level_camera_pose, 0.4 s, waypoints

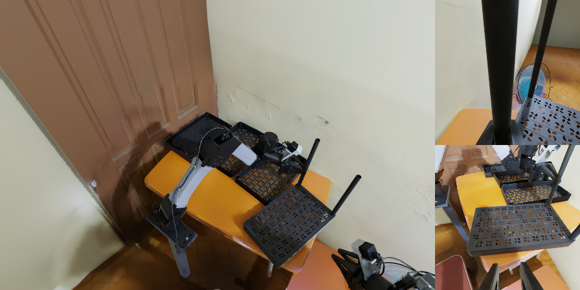R 357 730 260, -48 35 80, 86 0 51, 25. L 351 772 611, 89 8 -46, -46 -2 -89, 16. Camera 908, 0 72 70, 100 0 0
R589683315452535580586500551025 L588693403589508454454498411016

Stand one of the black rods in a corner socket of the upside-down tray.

R589683315452535580586500551026 L588696403589508455455497411000
